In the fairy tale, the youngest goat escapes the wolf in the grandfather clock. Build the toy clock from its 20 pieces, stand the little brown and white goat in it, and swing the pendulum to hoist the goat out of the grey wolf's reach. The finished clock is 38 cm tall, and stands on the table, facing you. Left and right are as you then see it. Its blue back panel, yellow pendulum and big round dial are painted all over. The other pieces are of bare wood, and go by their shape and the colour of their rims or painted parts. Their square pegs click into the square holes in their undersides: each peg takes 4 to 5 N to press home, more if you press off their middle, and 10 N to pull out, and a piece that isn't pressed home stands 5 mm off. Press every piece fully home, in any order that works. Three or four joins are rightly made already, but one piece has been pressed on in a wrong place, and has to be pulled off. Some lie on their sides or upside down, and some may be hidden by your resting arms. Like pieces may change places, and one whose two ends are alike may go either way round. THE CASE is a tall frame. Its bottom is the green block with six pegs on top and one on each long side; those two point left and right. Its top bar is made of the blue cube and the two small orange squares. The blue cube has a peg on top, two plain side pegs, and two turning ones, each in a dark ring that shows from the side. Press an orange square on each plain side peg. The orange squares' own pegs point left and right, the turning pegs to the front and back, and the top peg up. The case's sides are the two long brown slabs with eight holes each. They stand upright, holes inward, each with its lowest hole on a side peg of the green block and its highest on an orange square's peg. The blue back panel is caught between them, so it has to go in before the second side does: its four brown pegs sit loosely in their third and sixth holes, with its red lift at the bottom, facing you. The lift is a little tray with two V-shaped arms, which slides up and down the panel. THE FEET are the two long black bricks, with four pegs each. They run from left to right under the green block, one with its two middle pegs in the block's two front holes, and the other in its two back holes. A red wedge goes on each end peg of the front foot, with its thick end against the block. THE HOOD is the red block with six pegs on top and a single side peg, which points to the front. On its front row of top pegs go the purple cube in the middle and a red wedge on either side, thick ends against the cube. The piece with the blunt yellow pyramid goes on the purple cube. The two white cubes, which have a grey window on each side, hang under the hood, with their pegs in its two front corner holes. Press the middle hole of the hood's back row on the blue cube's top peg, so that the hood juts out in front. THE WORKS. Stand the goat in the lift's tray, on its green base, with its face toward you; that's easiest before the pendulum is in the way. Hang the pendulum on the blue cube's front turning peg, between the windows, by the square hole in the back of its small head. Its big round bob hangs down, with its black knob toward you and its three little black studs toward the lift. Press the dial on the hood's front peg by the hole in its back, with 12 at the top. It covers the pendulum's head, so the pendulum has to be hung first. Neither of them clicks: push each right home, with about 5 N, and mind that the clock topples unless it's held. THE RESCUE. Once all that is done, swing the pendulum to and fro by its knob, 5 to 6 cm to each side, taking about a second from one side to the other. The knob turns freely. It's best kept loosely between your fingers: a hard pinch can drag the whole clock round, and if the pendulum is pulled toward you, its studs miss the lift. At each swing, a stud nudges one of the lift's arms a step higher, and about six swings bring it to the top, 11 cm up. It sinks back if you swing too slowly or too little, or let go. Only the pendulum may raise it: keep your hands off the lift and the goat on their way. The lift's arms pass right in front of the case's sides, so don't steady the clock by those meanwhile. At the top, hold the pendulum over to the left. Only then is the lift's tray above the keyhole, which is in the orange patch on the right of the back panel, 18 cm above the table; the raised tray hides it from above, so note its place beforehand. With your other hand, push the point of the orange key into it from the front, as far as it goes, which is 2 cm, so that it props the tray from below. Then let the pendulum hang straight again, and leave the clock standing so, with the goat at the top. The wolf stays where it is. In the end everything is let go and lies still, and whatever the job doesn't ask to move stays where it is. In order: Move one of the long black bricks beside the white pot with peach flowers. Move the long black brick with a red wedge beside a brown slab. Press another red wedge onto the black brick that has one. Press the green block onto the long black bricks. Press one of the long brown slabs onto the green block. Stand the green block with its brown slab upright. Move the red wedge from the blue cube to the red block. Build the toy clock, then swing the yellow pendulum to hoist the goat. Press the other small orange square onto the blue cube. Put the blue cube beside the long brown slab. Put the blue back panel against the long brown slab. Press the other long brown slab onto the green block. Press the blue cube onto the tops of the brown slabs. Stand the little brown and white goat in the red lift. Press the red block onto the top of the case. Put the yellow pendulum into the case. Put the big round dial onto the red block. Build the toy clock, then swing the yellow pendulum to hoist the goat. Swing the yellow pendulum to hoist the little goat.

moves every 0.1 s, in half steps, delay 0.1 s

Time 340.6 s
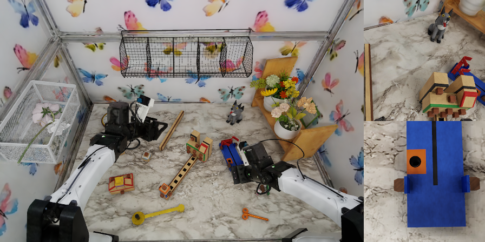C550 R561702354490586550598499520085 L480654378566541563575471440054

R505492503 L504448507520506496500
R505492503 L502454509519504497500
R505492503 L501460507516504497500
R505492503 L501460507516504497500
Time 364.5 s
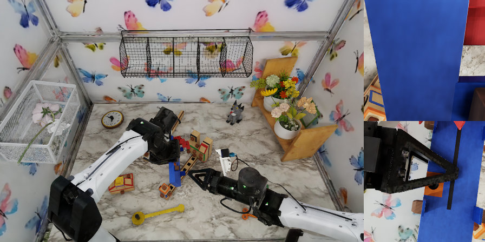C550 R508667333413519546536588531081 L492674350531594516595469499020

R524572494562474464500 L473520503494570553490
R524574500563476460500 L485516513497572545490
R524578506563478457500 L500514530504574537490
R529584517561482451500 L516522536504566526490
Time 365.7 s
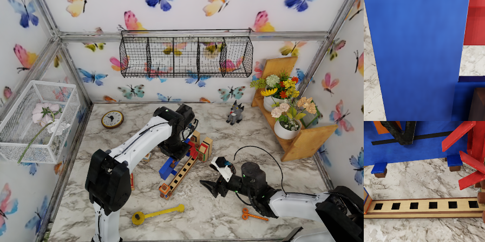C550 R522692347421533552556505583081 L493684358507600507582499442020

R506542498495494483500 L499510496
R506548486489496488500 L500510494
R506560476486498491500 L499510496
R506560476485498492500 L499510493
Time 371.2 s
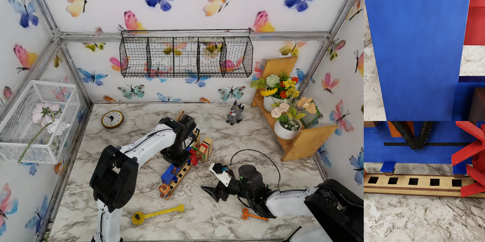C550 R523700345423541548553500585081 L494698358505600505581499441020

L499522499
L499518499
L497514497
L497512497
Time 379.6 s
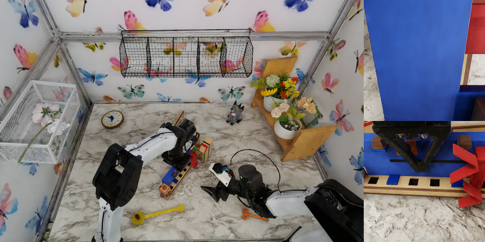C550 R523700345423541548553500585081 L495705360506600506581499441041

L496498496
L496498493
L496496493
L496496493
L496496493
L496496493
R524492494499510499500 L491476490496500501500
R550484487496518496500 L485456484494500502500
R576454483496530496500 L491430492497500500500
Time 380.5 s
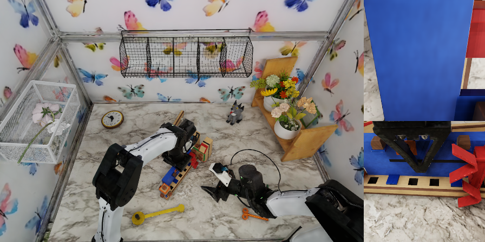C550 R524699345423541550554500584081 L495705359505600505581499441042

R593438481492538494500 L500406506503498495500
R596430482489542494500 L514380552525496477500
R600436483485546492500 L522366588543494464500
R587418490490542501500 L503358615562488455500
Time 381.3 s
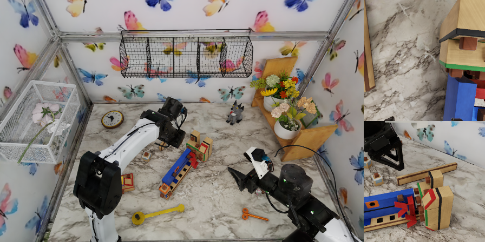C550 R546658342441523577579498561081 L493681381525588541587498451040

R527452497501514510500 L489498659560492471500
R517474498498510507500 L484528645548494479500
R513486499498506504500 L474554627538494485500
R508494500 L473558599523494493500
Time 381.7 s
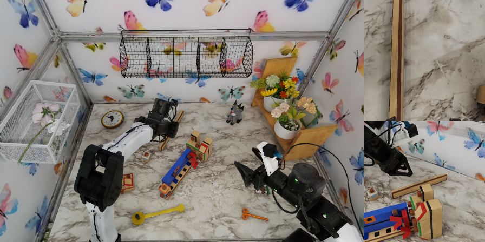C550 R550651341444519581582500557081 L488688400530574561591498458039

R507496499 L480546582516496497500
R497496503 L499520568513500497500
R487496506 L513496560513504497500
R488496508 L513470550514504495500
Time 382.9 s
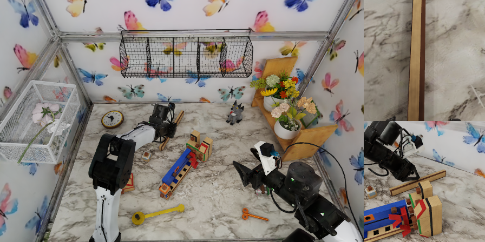C550 R549652342446522581583501555081 L487702412528572564592498461039

R500488503504502504500 L498482513509504498500
R500488503504502504500 L498484513507504499500
R500488503504502504500 L497484511507504499500
R500488503504502504500 L497484511507504499500
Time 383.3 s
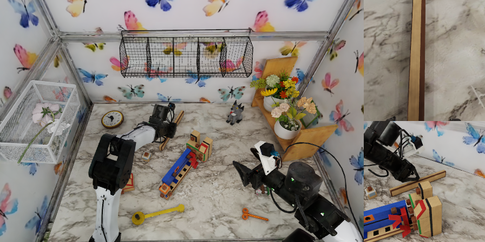C550 R549652342446521581583501555081 L487702412528571564592499461039

R499488501504502504500 L497484511507504499500
R499488501 L497484511507504499500
R500492500 L497486511506504500500
R501494501 L497486511504504499500
R501494501 L497486508
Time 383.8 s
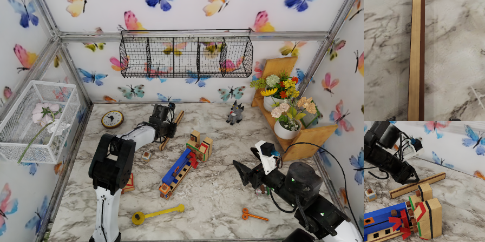C550 R549651342446520582584501555081 L487702412529571565592499460039

R500494500 L495486510
R500494500 L495486510
R500494500 L495486510
R500494500 L494486511
R500494500 L494486511
R500494500 L495486510
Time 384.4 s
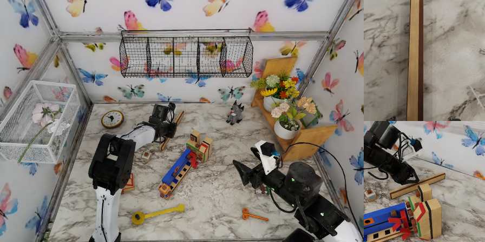C550 R549651343446520582584501555081 L487702412529571564591499460039

L498486510
L500486508
L500486508
L502484520
L505482530
L509492540
L509508543
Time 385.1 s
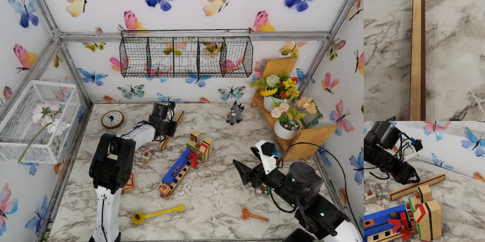C550 R549651343446519582584502555081 L487701414530570565591499460039

L509524537
L511532533
L512530535
L513524536
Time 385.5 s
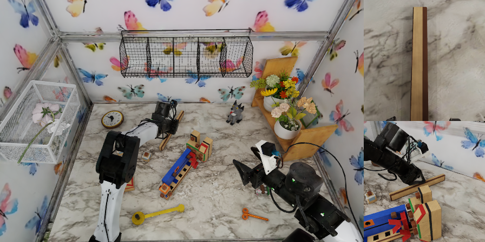C550 R549650343446519582584502555081 L489705420530570565591499459039

L512518535
L512514529
L510510523
L509506519
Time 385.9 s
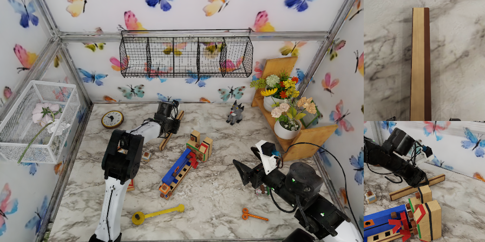C550 R549650343446519582584502555081 L491710424530570565591499459039

L506500513
L505496509
L503506503
L503516497
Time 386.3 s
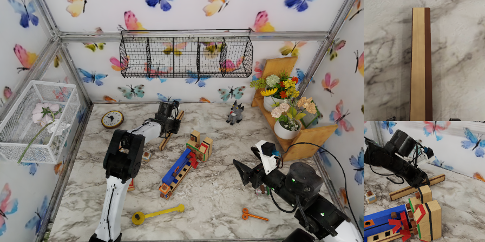C550 R549650343446519582584502555081 L491711425530570565591499459039

L503516497
L502516496
L501506501
L503502503
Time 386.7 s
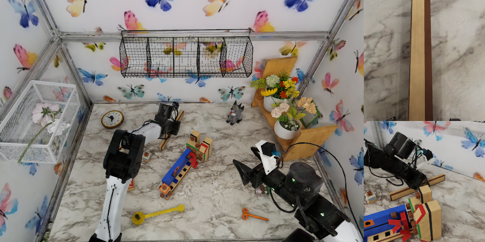C550 R549650343446519582584502555081 L491713424530570565591499459039

L503502503
L501504501
L501504501
L501504501
L503504500
L503504500
L501504501
L501504501
L501504501
L503504500501500501462
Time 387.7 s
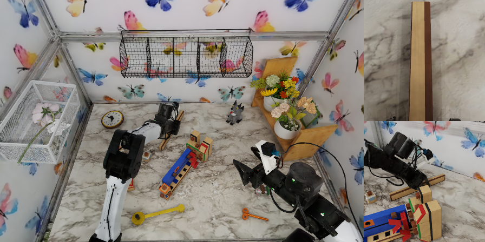C550 R549650343446519582584502555081 L491712424530570565591499459039

L503504500501500501462
L501504501500500500484
L499504501500500500486
L499504501500500500486
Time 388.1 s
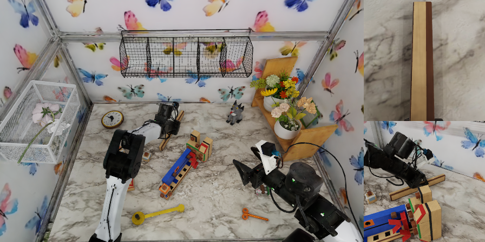C550 R549650343446519582584502555081 L491712424530570565591499459016

L501506501500500500486
L503504500
L503504500
L501504501
L501504501
L501504501
L503504500
L501504501
L501504501
L501504501
L501504501
L501504501
L499504501
L500504500
L499488496
L496472490497500500490
L501444489
L504418486499502499490
L515374481507502483490
L524332482516502470490
L533292465521498449490
L536274444524494433490
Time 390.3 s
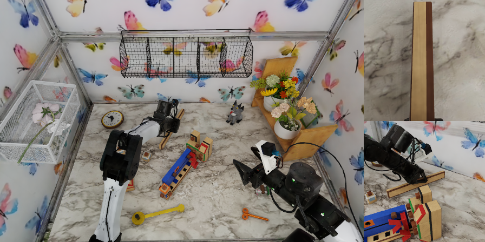C550 R549650343446519582584502555081 L492703422533569565591494460016

L538270426525492419490
L539270420525494411490
L549304429521498406490
L553338439516504403490
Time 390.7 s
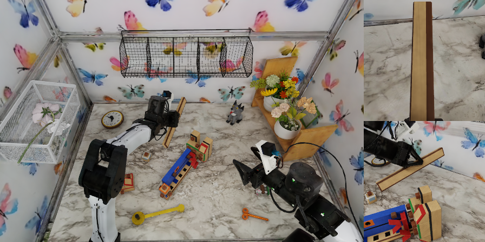C550 R549650343446519582584502555081 L494678411549549572587466464016

L556378442508510404490
L555402438501514405490
L551402428498520408490
L549388419501526408490
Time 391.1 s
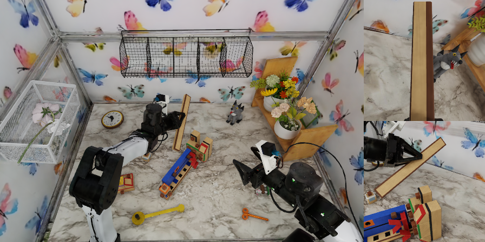C550 R549650343446519582584502555081 L501672402564528572566432468016

R485504508496502514460 L539374406502532409490
R471506515494504529460 L533372393501536411490
R453510523487506549476 L525392384489538416490
R447518528478508562500 L518412379479538422490
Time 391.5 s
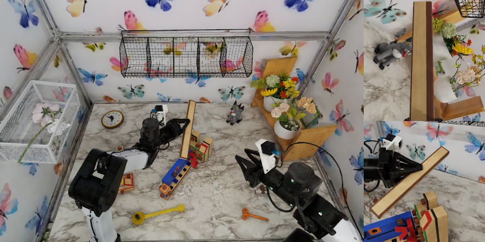C550 R546649343444515582583509555041 L506669391577507563531409472016

R448514522473510572500 L512430390476536433490
R452498516473510581500 L506440404475530445490
R456498507471508585500 L504446429478524458490
R459504502467506583500 L502454445482518468490
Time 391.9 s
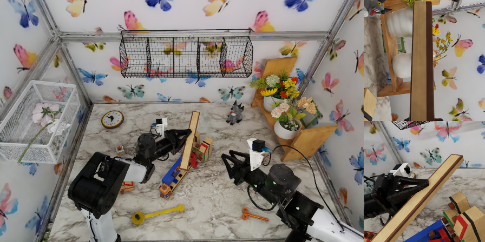C550 R535653345441510580576541550039 L508669377585495553501401489016

R461512495463504581500 L502452463493512477490
R461516489460500578500 L502452472501508483490
R467520484459500577500 L503450479508506488490
R469524480457498575500 L502454482510504491490
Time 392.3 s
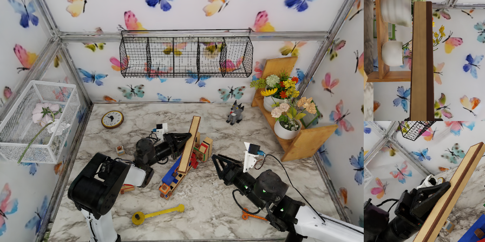C550 R527655344438503579554575540039 L508669373586492550492400499016

R468530473455494572500 L504460496510504494490
R466532468452488569500 L505464509510504494490
R460538476453488555500 L505464509512504495490
R454542485456490541500 L504466507512502495490
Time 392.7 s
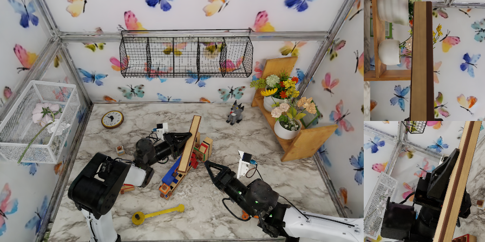C550 R519660339434499575523595522039 L508668373586491550490400499016

R461536508468496521500 L503468500510502496490
R470522527478502509500 L503468497509502495490
R487498528491506505500 L501468499510502496490
R495500518496504501500 L501468499510502496490
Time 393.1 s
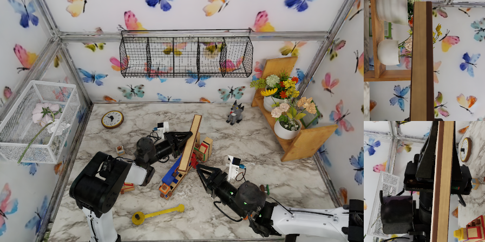C550 R512664339431503572511599507039 L509667374587491549490400499016

R504514510496504496500 L501468499510502496490
R505518509498504494500 L503468497510502496490
R515518508498504494500 L503468497510502496490
R524518506498502494500 L501468499509500495490
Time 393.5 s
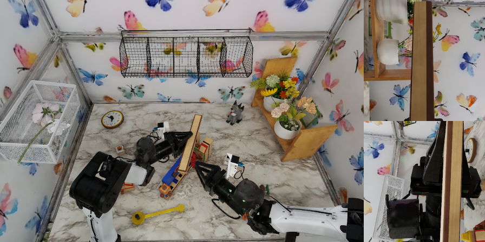C550 R511662340431502573509599506039 L509667374587491549490400499016

R521518505498502494500 L501470499509500495490
R517522501496500493500 L500470500509500495490
R509534498495500488500 L500470500507500496490
R509538498495500488500 L500472500507500496490
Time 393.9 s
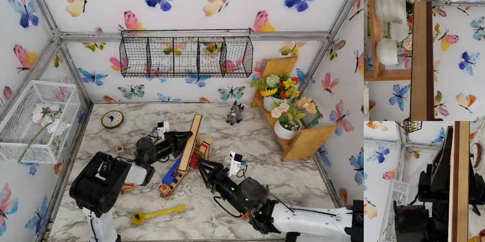C550 R513660341433499574507599507039 L509667374587490549490401498016

R507536499495498488500 L500472500507500496490
R507536499496500490500 L500472500507500496490
R507536499496498490500 L500472500507500496490
R509536498496498490500 L500472500507500496490
R509536498496498490500 L500474500507500496490
R506534498496498490500 L499478499506500498490
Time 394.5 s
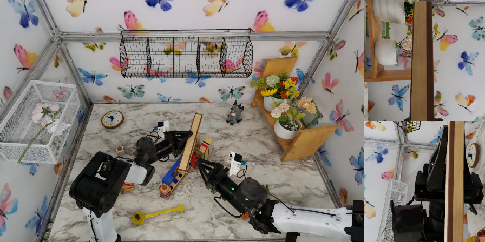C550 R514661341433500574507599507039 L509666374587489549489401497016

R506532498496498490500 L499482496
R506532498496498490500 L499484496
R506532498496498490500 L499484496
R506532498496498490500 L497484497
R506532498496498490500 L497484497
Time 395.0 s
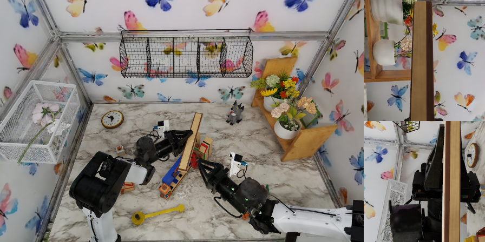C550 R514661341433500574508599507039 L509666374587489548489401497016

R506528498496500490500 L499484496
R503520497496500493500 L499484496
R501510499 L499484496
R501506499 L499484496
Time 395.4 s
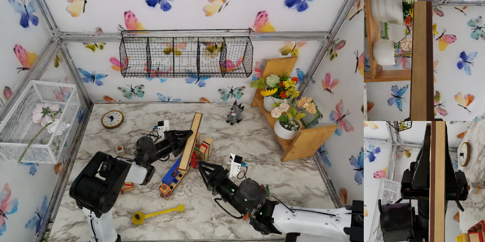C550 R514664341433504574511599505039 L509666374587489548489401497016

L499484496
L499484496
L497486497
L499494499
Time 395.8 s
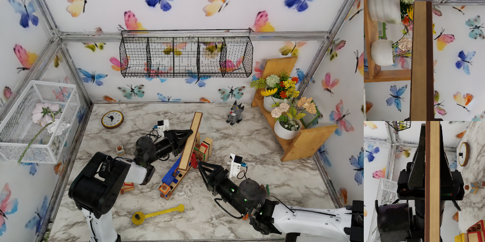C550 R514664341433504574511599505039 L509664374587488548489401495016

hold
hold
hold
hold
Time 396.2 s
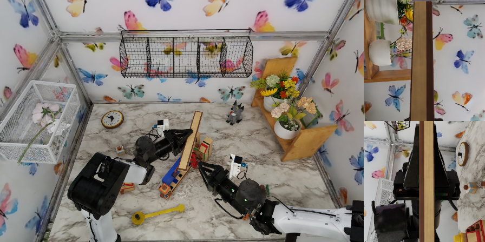C550 R514665341433505574512599504039 L509663374587487548488401495016

hold
R494500508
R488500513
R477500526503498500500
R467496535
R459480539505498506500
R455468537508496509500
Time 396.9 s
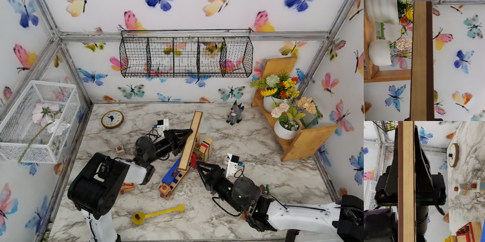C550 R512670344434509574516599502039 L509663374587487548488401495016

R457464536508496509500
R459468539508498509500
R463472533507498507500
R463474530507496507500 L504502496
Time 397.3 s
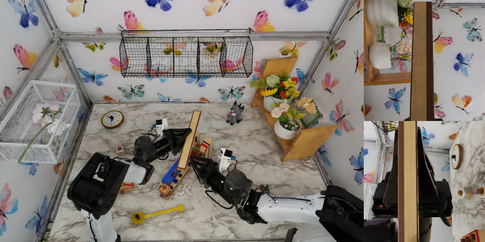C550 R508669349434508574515599502039 L507663375585487551488401494016

R466474525507496507500 L515504487500508500490
R468474521507496507500 L521504481501510501490
R472476514507494505500 L522504480501512501490
R477476510507496505500 L524504479501512501490
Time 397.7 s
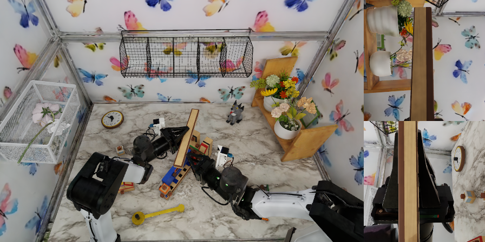C550 R505668352434508575514599502039 L505663377583487554488401494016

R480476510507496505500 L524504479501512501490
R481476509507496505500 L524504479501512501490
R481476509505496506500 L524504479501512501490
R481476509505496506500 L524504479501512501490
R481476509505496506500 L522504480501512501490
R482476510507496505500 L522504480501512501490
R482476510507498505500 L521504481500512503490
R482476510505496506500 L521504481500512503490
R482476510505498506500 L521504481500512503490
R482476510505498506500 L521504481500512503490
R482476510505498506500 L518504481500512503490
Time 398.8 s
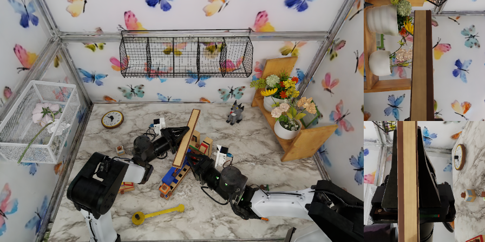C550 R505668352433507574514599503039 L506663377584486553488401494016

R482476510505498506500 L517506483500510503490
R482476510507498505500 L515506484500510503490
R484476512505498506500 L515506484500510503490
R484476512505498506500 L515506484500510503490
R484476512505498506500 L515506484500510503490
R484476512507498505500 L515506484500508503490
R484476512507498505500 L514506485499508501490
R484476512505498506500 L514506485500508503490
R484476512505498506500 L514506485500508503490
R484476512505498506500 L514506485500508503490
R484476512505498506500 L514506485500508503490
R484476512505498506500 L514506485500508503490
R484476512505500506500 L507504493500504500490
R484476512505498506500 L500502500500500500490
R478470520508496506500
R472464525511494506500
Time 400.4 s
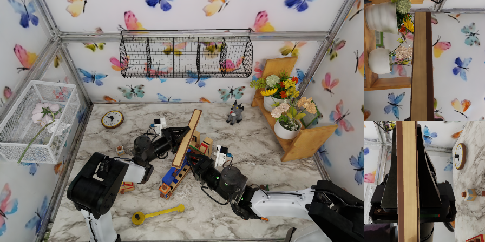C550 R504668352433507573514599503039 L506663376584486552488401494016

R467460529511492506500
R468456531512494508500
R476456527512496508500 L504504496
R479458521511498509500 L510504491
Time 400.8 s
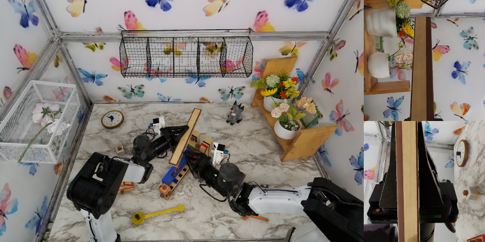C550 R502668353430507571514599504039 L505662378583486554487401494016

R482460519511498509500 L512506487501506501490
R484464515509500508500 L514506485500508503490
R487470512508500506500 L514508485500508503490
R490474509507500505500 L514508485500508503490
R493480507507500505500 L514508485500508503490
R493480507505500503500 L514506485500508503490
R493480507505500503500 L514508485500508503490
R493480507505500503500 L514508485500508503490
R493480507505500503500 L514508485500508503490
R493480507505500503500 L514508485500508503490
R493480507505500503500 L514508485500508503490
R493480507505500503500 L514508485500508503490
R493480507505500503500 L514508485500508503490
R493480507505500503500 L514508485500508503490
R493480507505500503500 L514508485500508503490
R493480507505500503500 L514508485500508503490
R493480507505500503500 L514508485500508503490
R493480507505500503500 L514508485500508503490
R493480507505500503500 L514508485500508503490
R489470515507498505500 L514508485500508503490
R484458525510494505500 L514508485500508503490
R484458525510494505500 L514508485500508503490
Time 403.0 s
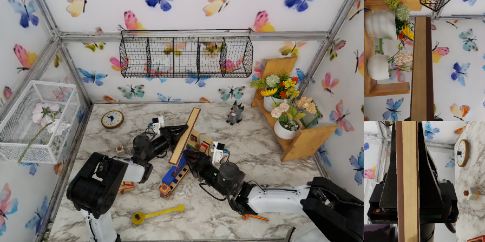C550 R502668354430507571514599504039 L505662378582486555487401493016

R486458523510496505500 L514508485500508503490
R486464518508498506500 L517508483500508503490
R488470513507500505500 L518508481500510503490
R489476512505502503500 L518508481500510503490
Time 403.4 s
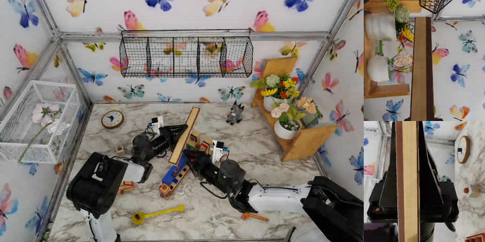C550 R502668354428507569515599505039 L504662379582485556487401493016

R491476514505502503500 L518508481500510503490
R491476514505502503500 L518508481500510503490
R489476512505500503500 L518508481500510503490
R489476512505500503500 L518508481500510503490
R489476512505500503500 L518508481500510503490
R491476514505502503500 L518508481500510503490
R491476514505502503500 L518508481500510503490
R491476514505502503500 L518508481500510503490
R489476512505500503500 L518508481500510503490
R489476512505500503500 L518508481500510503490
R489476512505500503500 L518508481500510503490
R491476514505502503500 L518508481500510503490
R491476514505502503500 L518508481500510503490
R491476514505502503500 L518508481500510503490
R491476514505502503461 L518508481500510503490
R489476512505500503461 L518508481500510503490
R491490511503500500484 L515504481500510500490
R490500509 L514502482500508500490
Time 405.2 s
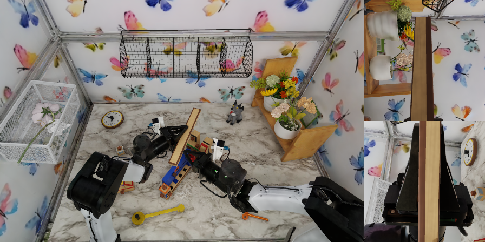C550 R502665355428504569512599507000 L505663379582487555488401494016

R490500509 L514500482500508500490
R490500509 L514500482500508500490
R490500509 L514502482500508500490
R491500511 L514500482500508500490
R490500509 L514500482500508500490
R490500509 L514502482500508500490
R491500511 L514500482500508500490
R490500509 L514502482500508500490
R490500509 L514500482500508500490
R490498509 L514500482500508500490
R490500509 L514502482500508500490
R490498509 L514500482500508500490
R490498509 L514502482500508500490
R491498511 L514500482500508500490
R490500509 L514502482500508500490
R490500509500500497538 L514500482500508500490
R490498509500500497538 L514502482500508500490
R490492509503500500524 L514504482501508501490
R488472511507500507500 L515508484500508503490
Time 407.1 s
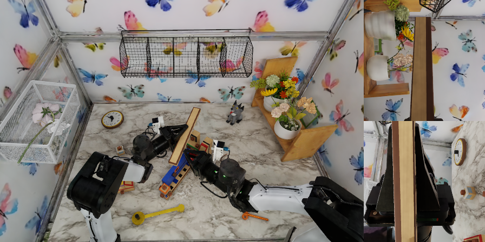C550 R503668355429509570516599504037 L505662379582485555487401494016

R487472509507500507500 L514508482500508503490
R487472509507500507500 L515508484500508503490
R487472509507500507500 L515508484500508503490
R488472511507500507500 L515508484500508503490
R502472496507500507500 L514508482500508503490
R515472481507498507500 L515508484500508503490
R514472482507498507500 L515508484500508503490
R518472478507500507500 L505508490
R517474477507500507500 L490506504
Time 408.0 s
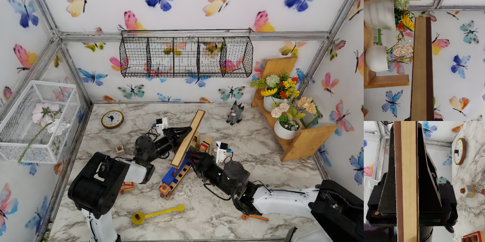C550 R505667353429509570516599504037 L508662375585486550487401494016

R520478474505500506500 L485506510500492503490
R514480480504498504500 L475506520499488501490
R512484487 L472506525499486501490
R509494486 L470506527497484500490
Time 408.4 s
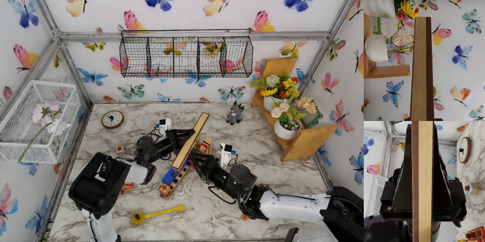C550 R508665349428506569514599506037 L511662373588486545487401494016

R512500487 L469506528497484500490
R511500485 L469506528497484500490
R511496485 L469506528497484500490
R511496485 L469506528497482500490
